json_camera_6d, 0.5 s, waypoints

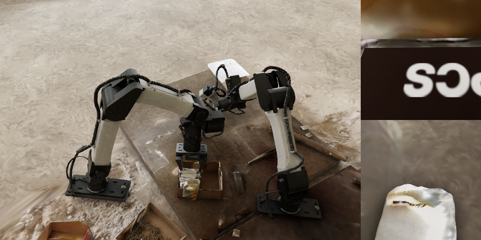R 83 -33 1337, -90 28 32, 3 -71 70, 89. L 35 174 1068, -3 92 39, 100 5 -3, 56. Camera 919, 0 -72 -69
{"right": {"position": [0.083, -0.033, 1.337], "rotation": [-0.425, -0.644, -0.636, 0.028, -0.712, 0.702], "gripper": 0.089}, "left": {"position": [0.035, 0.174, 1.068], "rotation": [0.048, -0.393, 0.918, 0.998, 0.048, -0.031], "gripper": 0.056}}

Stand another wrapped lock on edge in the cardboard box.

{"right": {"position": [0.083, -0.021, 1.341], "rotation": [-0.406, -0.671, -0.621, 0.022, -0.686, 0.727], "gripper": 0.090}, "left": {"position": [0.032, 0.183, 1.065], "rotation": [0.032, -0.363, 0.931, 0.999, 0.036, -0.020], "gripper": 0.030}}
